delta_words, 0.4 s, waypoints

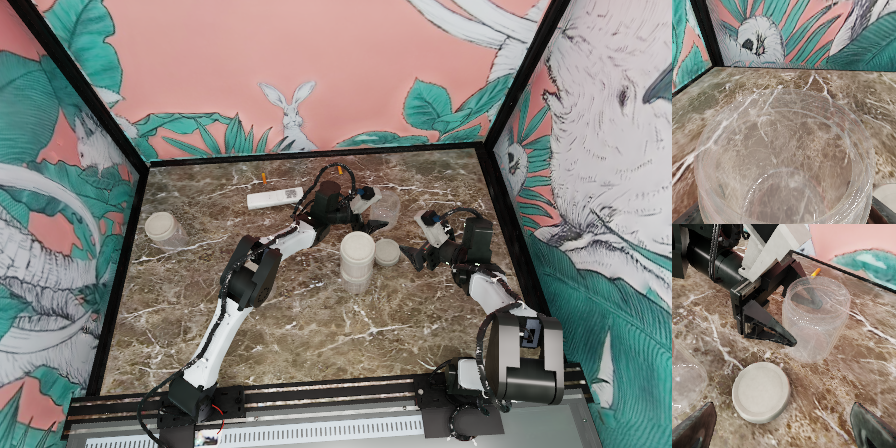R 188 867 449, -63 47 62, 71 2 70, 90. L 111 927 567, 94 26 22, 23 0 -97, 84. Camera 992, -2 87 49, 100 2 0

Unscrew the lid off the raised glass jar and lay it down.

R right 66 up 60 away 7 tipnear 2 cw 38 tipright 1 open 1 L left 5 down 12 away 7 tipaway 1 ccw 2 tipright 1 close 19
